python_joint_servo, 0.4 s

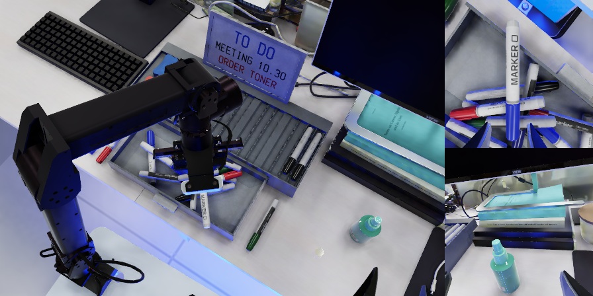R joints 12 1 1 -2 1 10, 241 -256 164, 98 19 -8, 18 -97 -17, 88. L joints -23 100 87 -82 12 122, 267 157 126, -23 -16 -96, -59 81 0, 29. Camera 25 -26 867, 38 21 -90, 48 -88 0
right.servo_j([0.206, 0.011, 0.019, -0.033, 0.026, 0.171])
right.gripper.move(0.088)
left.servo_j([-0.397, 1.753, 1.521, -1.429, 0.206, 2.130])
left.gripper.move(0.029)

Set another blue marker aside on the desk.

left.servo_j([-0.413, 1.743, 1.475, -1.391, 0.212, 2.116])
